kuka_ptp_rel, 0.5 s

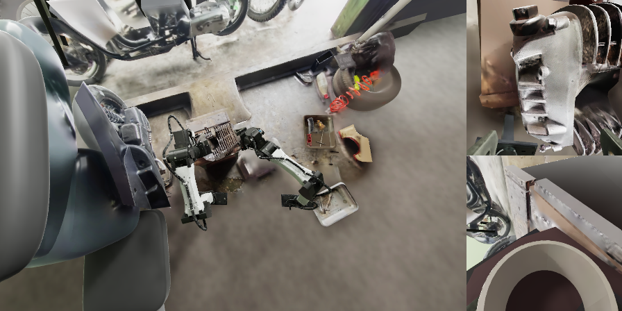R joints 47 112 96 -22 -5 103, 375 131 432, 48 63 -61, -59 -29 -76, 77. L joints 14 80 98 -90 14 -10, 262 316 514, 35 -15 -92, 33 -90 28, 93. Camera 73 141 1244, 22 1 -98, 3 -100 -1

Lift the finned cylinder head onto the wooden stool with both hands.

R: PTP_REL {A1 -0.04, A2 0.07, A3 0.10, A4 -0.03, A5 -0.03, A6 -0.03}
R: GRIP(35.6)
L: PTP_REL {A1 0.18, A2 -0.04, A3 -0.15, A4 -0.02, A5 0.17, A6 0.31}
L: GRIP(93.8)
